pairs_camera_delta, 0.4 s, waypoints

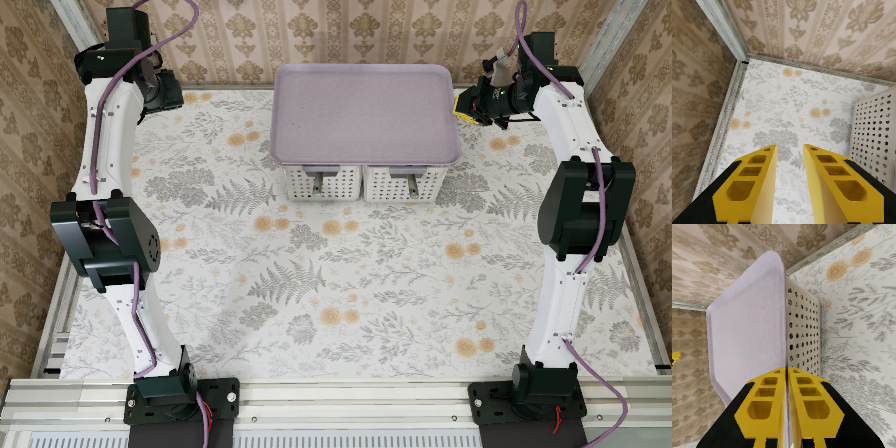R 250 -231 1031, -61 -2 80, 75 33 58, 3. L -324 -232 943, -10 -8 99, 97 -22 8, 25. Camera 956, 0 -48 -88

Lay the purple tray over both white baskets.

R: position x=+1 y=-1 z=+0 rotation rx=-0.1 ry=+1.0 rz=-0.4 grip=-3 | L: grip=+1
